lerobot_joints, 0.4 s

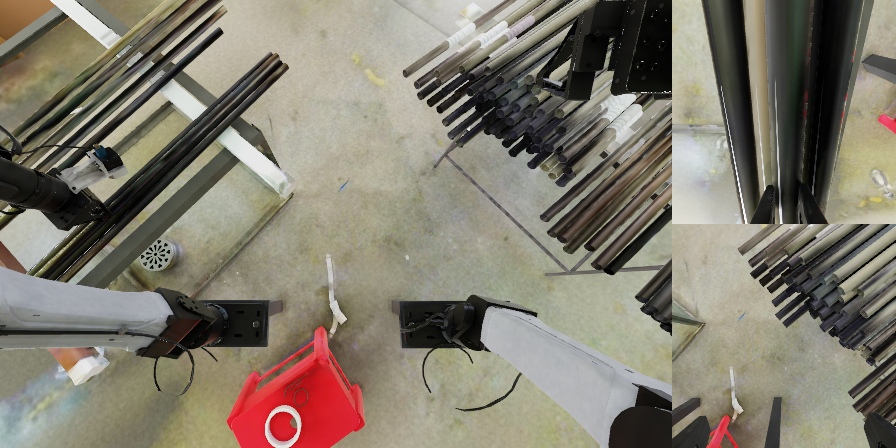R joints -13 77 98 -84 -6 -11, 276 -271 302, 46 1 -89, 0 -100 -1, 95. L joints 47 104 66 -52 0 87, 212 464 24, 0 1 -100, -64 -77 0, 16. Camera 65 -10 539, 23 1 -97, 0 -100 -1
{"right_j1.pos": -12.5, "right_j2.pos": 77.0, "right_j3.pos": 98.1, "right_j4.pos": -84.1, "right_j5.pos": -6.1, "right_j6.pos": -11.0, "right_grip.pos": 100, "left_j1.pos": 47.4, "left_j2.pos": 104.2, "left_j3.pos": 66.4, "left_j4.pos": -52.0, "left_j5.pos": -0.3, "left_j6.pos": 87.4, "left_grip.pos": 17}

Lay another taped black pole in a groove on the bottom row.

{"right_j1.pos": -12.5, "right_j2.pos": 77.0, "right_j3.pos": 98.1, "right_j4.pos": -84.1, "right_j5.pos": -6.1, "right_j6.pos": -11.0, "right_grip.pos": 100, "left_j1.pos": 47.4, "left_j2.pos": 105.5, "left_j3.pos": 66.0, "left_j4.pos": -50.9, "left_j5.pos": -0.2, "left_j6.pos": 88.0, "left_grip.pos": 33}
